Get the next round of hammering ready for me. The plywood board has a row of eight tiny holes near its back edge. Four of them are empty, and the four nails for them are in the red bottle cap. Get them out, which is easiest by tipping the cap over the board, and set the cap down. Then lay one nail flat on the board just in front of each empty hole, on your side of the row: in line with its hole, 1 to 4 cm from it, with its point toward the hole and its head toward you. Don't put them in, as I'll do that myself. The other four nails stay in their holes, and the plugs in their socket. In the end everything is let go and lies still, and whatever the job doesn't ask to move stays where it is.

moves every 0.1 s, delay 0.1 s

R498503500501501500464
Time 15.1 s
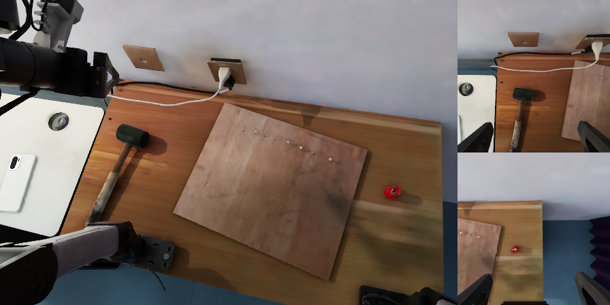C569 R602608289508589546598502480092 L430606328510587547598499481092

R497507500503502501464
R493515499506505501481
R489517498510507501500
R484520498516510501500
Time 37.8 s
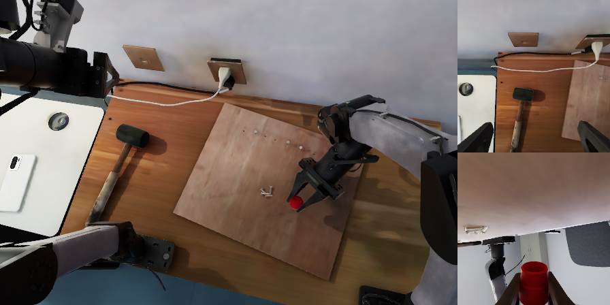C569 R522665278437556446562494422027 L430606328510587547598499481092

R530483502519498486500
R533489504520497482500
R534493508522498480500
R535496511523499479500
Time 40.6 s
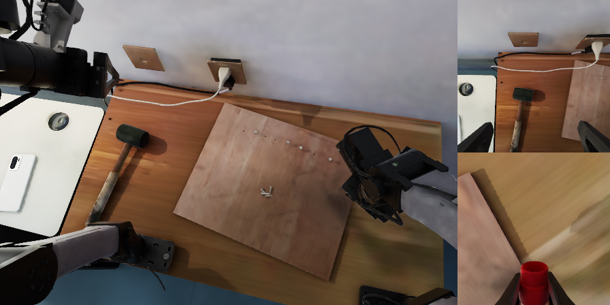C569 R562673283522597509568491428027 L430606328510587547598499481092

R504482515513501499500
R503482514513501499500
R503484512511501500500
R502489508508501500500
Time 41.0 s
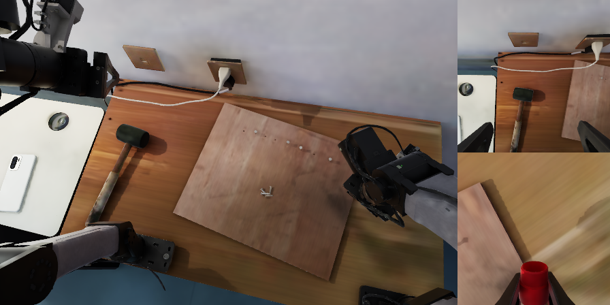C569 R563669285523596517568497427027 L430606328510587547598499481092

R501495504504500500500
R501499502
hold
hold
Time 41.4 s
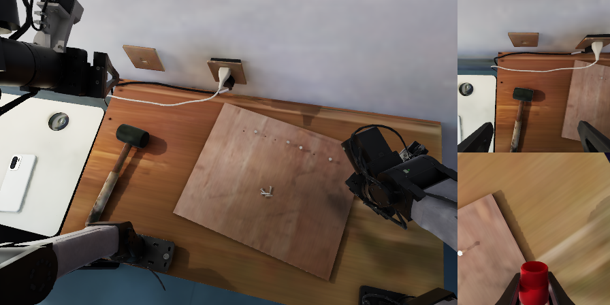C569 R563668286523595520568499427027 L430606328510587547598499481092

hold
hold
R501501500501500499500 L502501499500502500460
R502501500502501498500 L504503498499504500460
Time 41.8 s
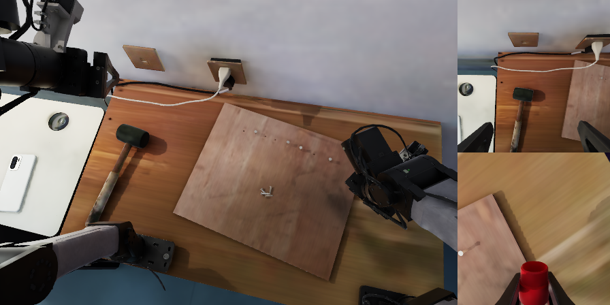C569 R563668286523595520568499427027 L430606328510587547598499481073

R506502502506501495500 L508507496498508501460
R508502504509502492500 L513511494498513501464
R511502506514503489500 L520517491496520501474
R514502509518504486500 L524519488496524501491
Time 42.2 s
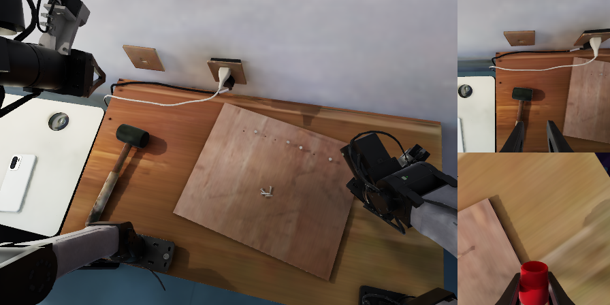C569 R565670286528593524568499426027 L432608328512589545597500475022

R517502511521505484500 L527518487497527502500
R518500513523506482500 L528519486498529502500
R519499516524506482500 L528518486498530502500
R519497517525506482500 L528517486499530502500
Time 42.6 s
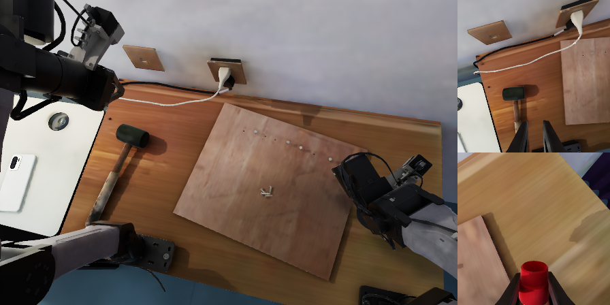C569 R570673286543582537566500425027 L439615324519592535588500452017

R519497516525507481500 L528517487499530502500
R518498516524507480500 L528518486499530502500
R518500515523507479500 L527519486499530502500
R519499514524508480500 L527520487499530502500
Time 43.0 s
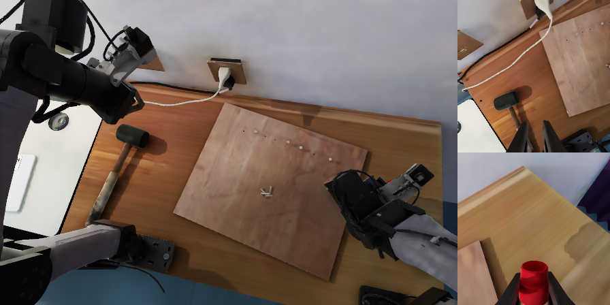C569 R577675289560561551562504422027 L448621320525593525568501427017

R517497513523507481500 L527521487499530503500
R515495512522506483500 L527521487498529503500
R510495511519505485500 L527523487498529503500
R508497509515504487500 L526525488497529504500
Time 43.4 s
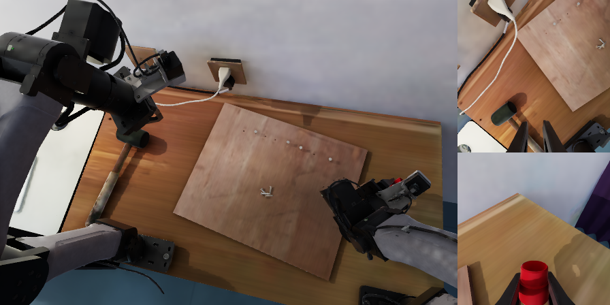C569 R582676290571543556559507419027 L455626317527595518547503412017

R505503507507503488500 L525525487498529504500
R503509505501501489500 L525525487498529504500
R502512503496501490500 L524525487499528504500
R500512503495500492500 L524525487499528505500
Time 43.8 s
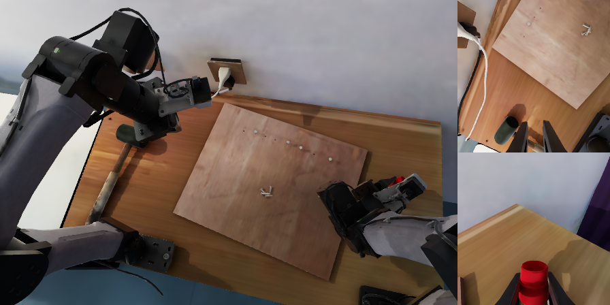C569 R584679292576533556558507418027 L463633313527596509520504402017

R499508504496500494500 L523525488499528505500
R499505504497500495500 L521525488500528506500
R499503504498500495500 L519526488500528507500
R499502503498500496500 L519526487501528507500
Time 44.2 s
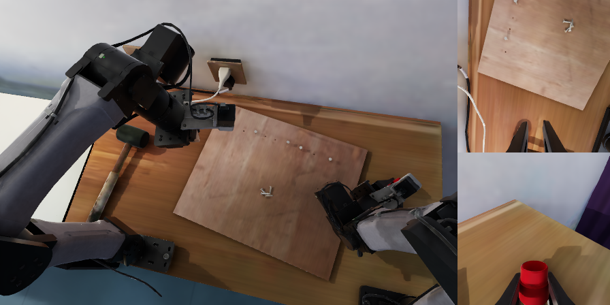C569 R584681292577532555558502418027 L472639309525597502492504400017

R499501503499500496525 L519527488501528507500
R499500503499500496525 L518527488502528507500
R499500503499500496514 L518527488502528507500
R499501503499500496500 L517527488502528507500
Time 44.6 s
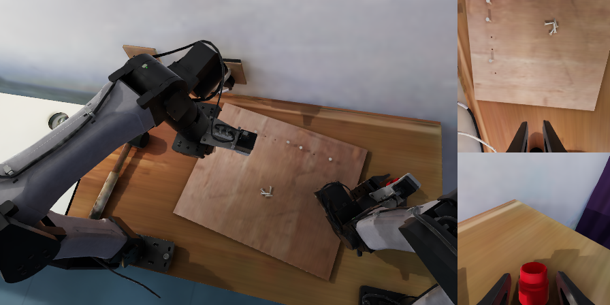C569 R584681292577532555557502418051 L480645306520598499465506407017

R500498502500500498500 L517527488503528507500
R500495501501500500500 L517527488503527507500
R499487501505499503500 L516527488503528507500
R499479501508500505500 L517527489503528506500
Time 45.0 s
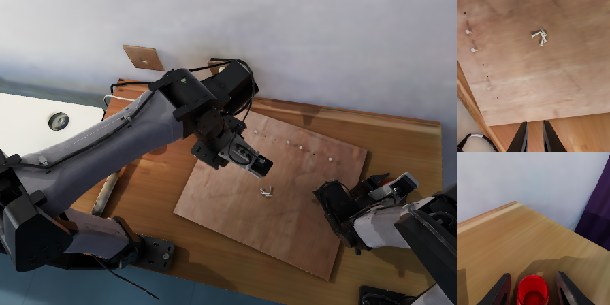C569 R584681292578530555557500418051 L488652303516599498440508420017

R500471500511499509500 L516528489503528506500
R501469498511498510500 L516528489504528506500
R504475494505496510500 L516528488504528506500
R505482494500493511500 L515528488505528506500
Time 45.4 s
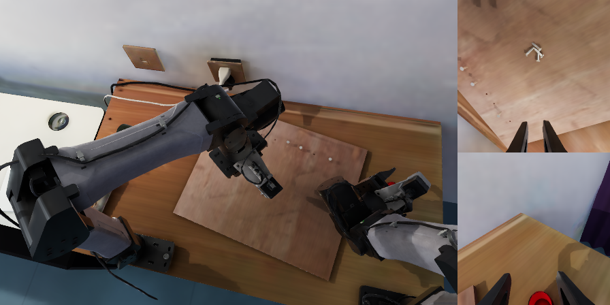C569 R584670293575528560558517420051 L497659299513599499418510443017

R505490494492489512500 L515528489505528506500
R506496493486486513500 L515527490505528505500
R505499493481482513500 L514528490505527505500
R504504490476479513500 L515527490505527505500
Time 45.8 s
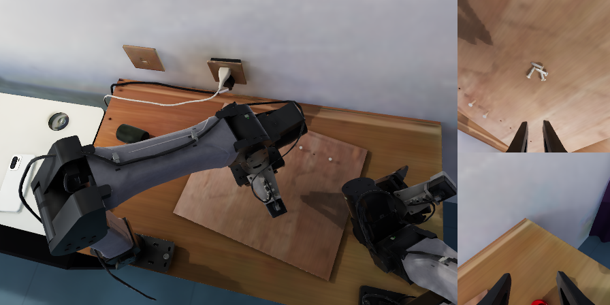C569 R587663292566538565561523424051 L504666295511599502406511467017

R502508487473477512500 L512524491504524504500
R499511486471475512500 L510522493504522504500
R495510488471474512500 L505521496502516505500
R493504491473474513500 L501523497501512507500
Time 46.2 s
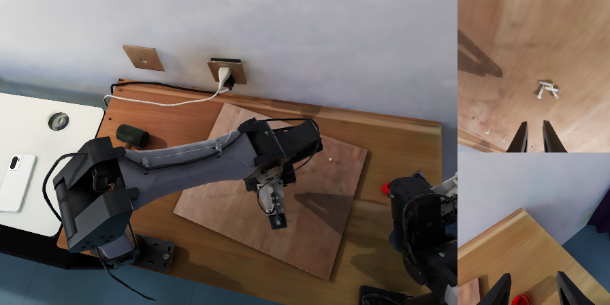C569 R592662288555555562568514428051 L510671293511599503402512486017

R491500492475474514500 L497525498499508508500
R490498491476474514500 L496523499499505509500
R489496490477474514500 L496515500499504507500
R488495491478475514500 L496508500500503505500
